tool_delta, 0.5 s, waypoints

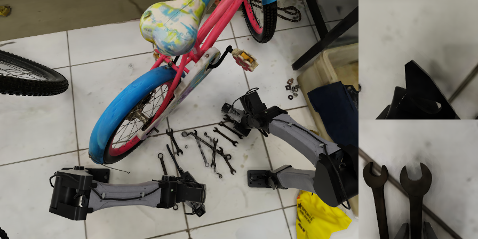R 267 866 166, -15 98 10, 57 0 82, 18. L 47 838 -91, 31 95 -3, -74 22 -64, 52. Camera 881, 1 98 21, 100 -1 0

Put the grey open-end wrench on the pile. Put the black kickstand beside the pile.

R500500500500500500482 L500509506496501500460
